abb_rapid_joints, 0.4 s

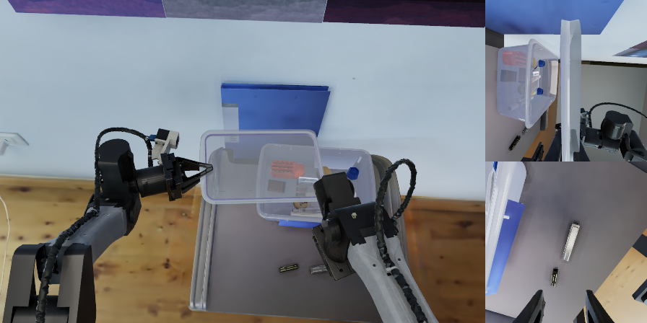R joints 13 80 61 -70 3 81, 228 -187 120, 4 -5 -100, -93 -37 -2, 39. L joints 0 105 51 29 72 -68, 395 67 168, 28 -95 -13, 6 -11 99, 9. Camera 52 -23 919, 43 2 -90, 1 -100 -2
T_ROB_R: MoveAbsJ [12.9,80.1,61.1,-69.6,3.0,81.3], vmax, fine, tool0;
T_ROB_R: g_MoveTo 39.0;
T_ROB_L: MoveAbsJ [-0.5,104.8,51.4,28.7,71.9,-68.3], vmax, fine, tool0;
T_ROB_L: g_MoveTo 9.0;

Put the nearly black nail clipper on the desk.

T_ROB_R: MoveAbsJ [1.5,76.9,65.8,-74.3,6.2,56.0], vmax, fine, tool0;
T_ROB_R: g_MoveTo 39.6;
T_ROB_L: MoveAbsJ [-6.2,118.4,54.7,59.0,74.7,-85.9], vmax, fine, tool0;
T_ROB_L: g_MoveTo 0.0;
